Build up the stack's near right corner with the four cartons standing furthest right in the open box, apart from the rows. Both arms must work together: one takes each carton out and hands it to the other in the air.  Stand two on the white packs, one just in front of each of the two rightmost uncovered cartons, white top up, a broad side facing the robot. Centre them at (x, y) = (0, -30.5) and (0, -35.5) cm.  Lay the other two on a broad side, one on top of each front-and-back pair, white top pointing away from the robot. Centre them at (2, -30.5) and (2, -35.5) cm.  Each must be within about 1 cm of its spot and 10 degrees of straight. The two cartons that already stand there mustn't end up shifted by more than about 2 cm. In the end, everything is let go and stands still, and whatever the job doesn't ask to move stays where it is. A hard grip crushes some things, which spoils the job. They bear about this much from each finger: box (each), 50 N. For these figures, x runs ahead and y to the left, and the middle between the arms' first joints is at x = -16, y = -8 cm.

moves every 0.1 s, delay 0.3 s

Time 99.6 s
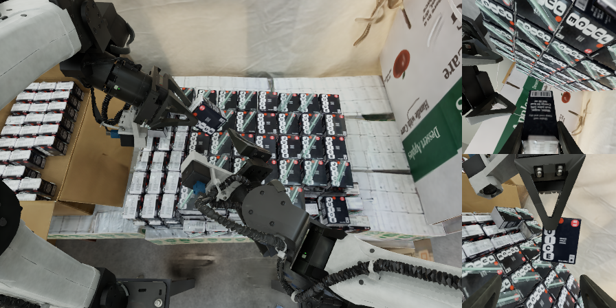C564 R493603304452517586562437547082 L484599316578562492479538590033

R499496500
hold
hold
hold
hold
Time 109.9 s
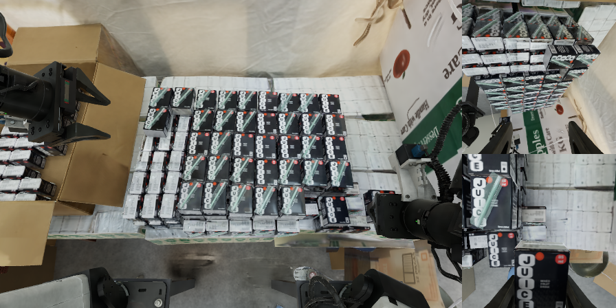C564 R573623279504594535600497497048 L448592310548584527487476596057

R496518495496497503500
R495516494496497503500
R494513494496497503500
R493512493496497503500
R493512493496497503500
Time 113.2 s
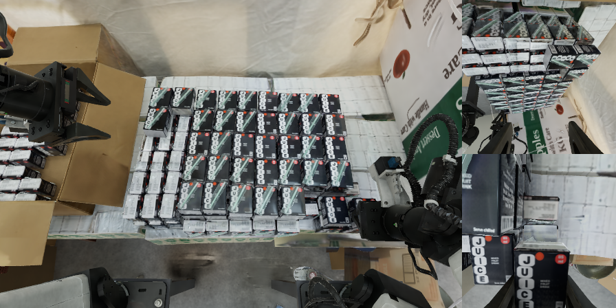C564 R571636279499595530600501500048 L448593311548584527487477596057

R505505507503501497500
R505503507503501497500
R505501507503501497500
R505500507503501497500
R505500506502501497500
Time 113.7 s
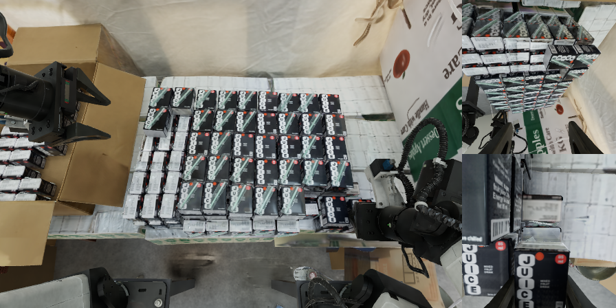C564 R570639279498595530600502500048 L448593311548584527487477596057

R504500506502501497500
R504500505502501498500
R504500504
R504500503
R503500501
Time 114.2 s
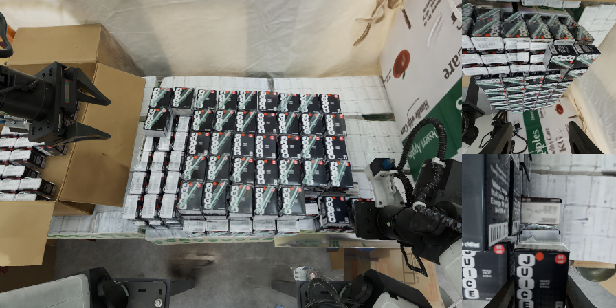C564 R571639280499595531600501500048 L448593311548584527487477596057

R502500500
hold
hold
R500503500
R500506500
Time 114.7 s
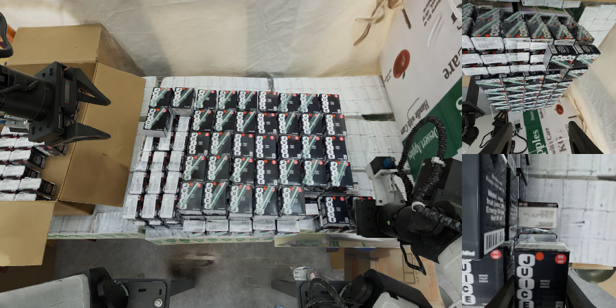C564 R571639281500595532600500499048 L448593311548584527487477596057

R500506500
R500503500
R500501501500500500514
R500501501500500499505
hold
R500502498499500500495
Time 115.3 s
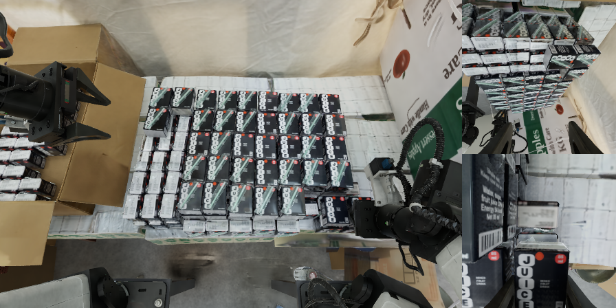C564 R571640281500595532600500499051 L448593311548584527487477596058

R499502498
R499501498
hold
R499494499
R499489499
R499474495
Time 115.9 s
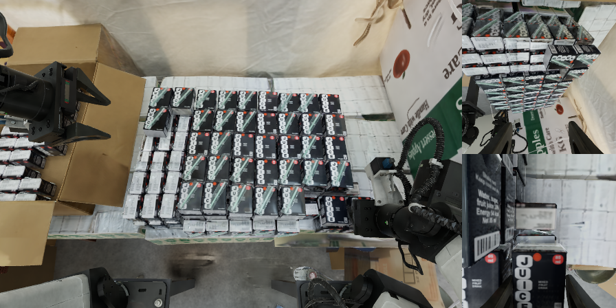C564 R572641281501595533600500498052 L448593311548584527487477596058

R500460493
R499444492
R495440485
R491450481497499501500
R489461480496499502500
